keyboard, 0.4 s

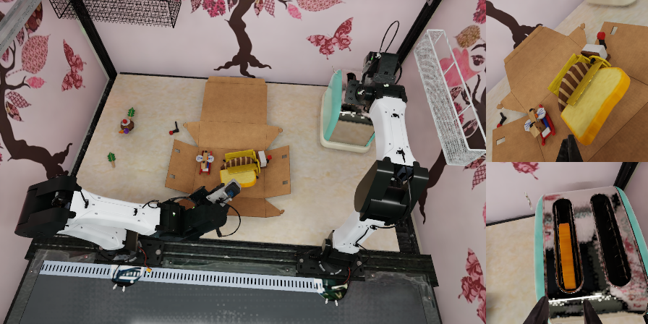R 371 663 634, 14 70 70, 98 -1 -18, 29. L -53 778 363, 36 38 85, 66 54 -52, 0. Camera 915, 2 87 50, 100 -2 0

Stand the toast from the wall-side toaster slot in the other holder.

R> f1 w1 x1
